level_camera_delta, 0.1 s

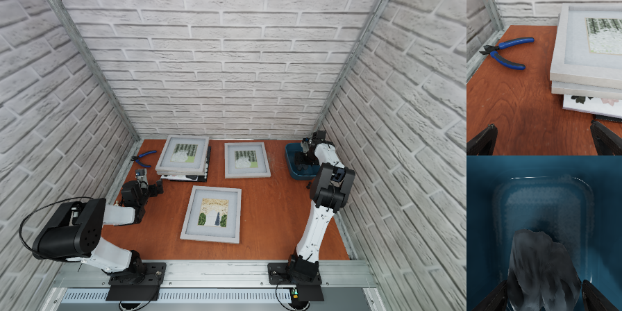R 401 744 558, 3 93 36, 100 -2 -3, 74. L -415 738 423, -14 45 88, 99 3 14, 93. Camera 802, 1 78 63, 100 -1 0

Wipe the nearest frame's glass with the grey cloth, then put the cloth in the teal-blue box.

R496515505502498502494 L500500500
